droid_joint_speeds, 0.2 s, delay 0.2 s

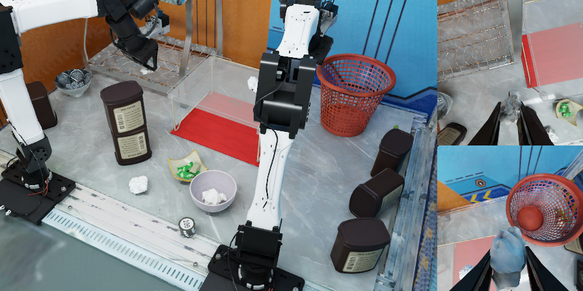R joints 11 116 120 -58 11 21, 515 -235 245, 61 -9 -79, -21 -98 -6, 48. L joints -24 91 87 -60 -6 -8, 353 169 202, 43 -8 -90, -25 -97 -4, 28. Camera -437 -434 807, 66 32 -68, 44 -90 0

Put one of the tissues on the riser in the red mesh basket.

[-0.25, 0.11, 0.00, 0.27, -0.21, -0.30, 0.96, -0.19, 0.38, 0.50, -0.15, 0.04, 0.02, 1.00]
